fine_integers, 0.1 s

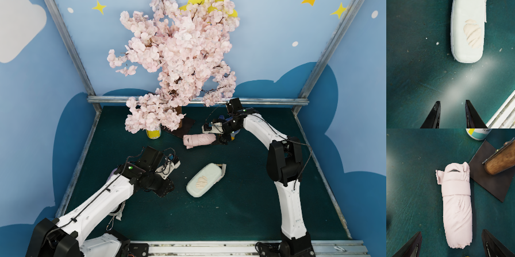R 482 -52 89, 14 61 -78, 96 12 27, 77. L 217 135 117, 22 -44 -87, -65 -73 20, 30. Camera -122 67 891, 63 -3 -78, -1 -100 3
48184,-5209,8862,-17066,-21217,-8587,7685,21672,13504,11719,25843,-9147,5200,2977

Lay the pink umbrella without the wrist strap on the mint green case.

49592,-3204,6048,-17108,-21215,-8606,7806,21669,13506,11716,25845,-9148,5197,3040
